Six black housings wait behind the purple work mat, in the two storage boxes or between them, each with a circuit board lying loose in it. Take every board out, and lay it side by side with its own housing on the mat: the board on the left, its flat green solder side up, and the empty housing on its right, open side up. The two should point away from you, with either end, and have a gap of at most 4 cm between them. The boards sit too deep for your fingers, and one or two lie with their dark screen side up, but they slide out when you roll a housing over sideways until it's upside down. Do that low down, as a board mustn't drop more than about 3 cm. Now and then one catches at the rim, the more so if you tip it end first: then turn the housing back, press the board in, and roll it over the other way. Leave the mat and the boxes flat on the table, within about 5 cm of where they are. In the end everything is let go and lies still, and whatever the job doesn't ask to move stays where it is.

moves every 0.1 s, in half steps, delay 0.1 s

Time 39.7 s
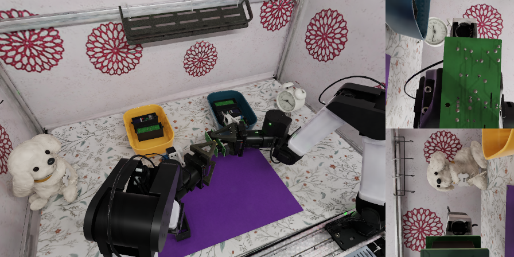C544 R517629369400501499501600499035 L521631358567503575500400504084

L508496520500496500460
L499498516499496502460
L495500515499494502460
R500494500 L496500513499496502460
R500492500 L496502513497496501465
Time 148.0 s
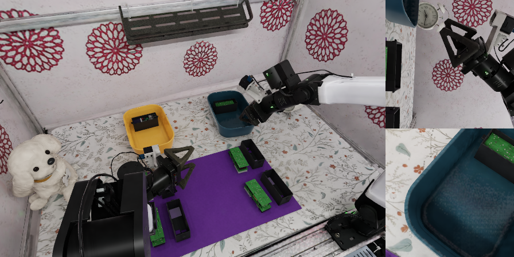C544 R549629402454575548561486578068 L504625349575500566498400502068

R490522594521390456500
R495530591518394460500
R500542587512400458500
R499548584508420465500
R496548581504438474500
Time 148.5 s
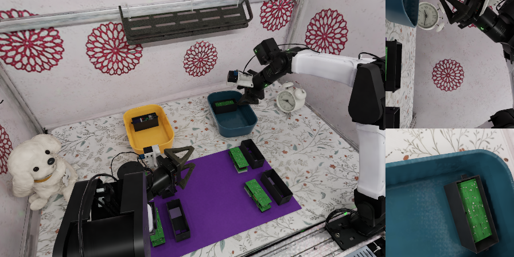C544 R546630429451580535501461592068 L504625349575500566498400502068

R494560549498460482500
R494572525491474489500
R501570498484484492500
R499554496486492497500
R501536492487496500500
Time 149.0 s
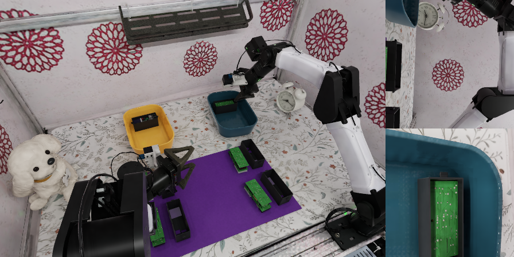C544 R544636440453583529478457588068 L504625349575500566498400502068

R501526492489498503500
R503526492489498503500
R503526492489498503500
R503526492489498503500
R502526494489498501500
